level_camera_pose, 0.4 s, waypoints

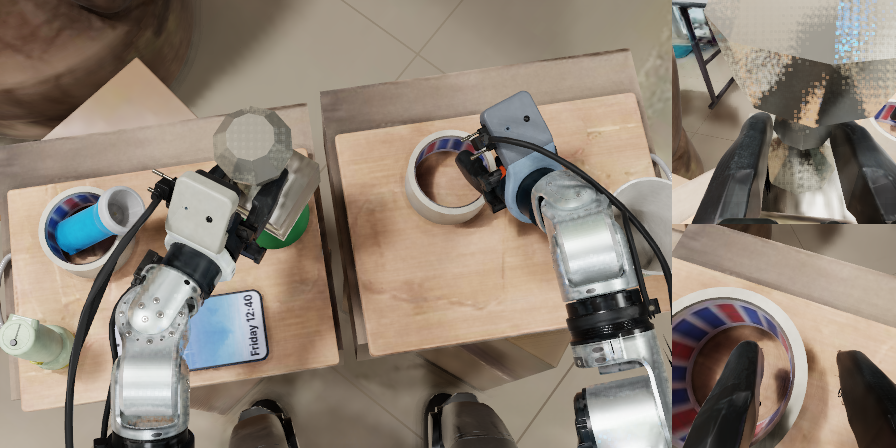R 152 847 285, -31 70 64, 90 -1 45, 40. L -68 737 235, 43 21 88, 90 1 -44, 31. Camera 920, 0 97 24, 100 0 0
R538712321469570564590499545040 L483684309543521588590501456031

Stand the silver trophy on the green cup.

R538712321468570564589499545000 L483685309544522587589499455076
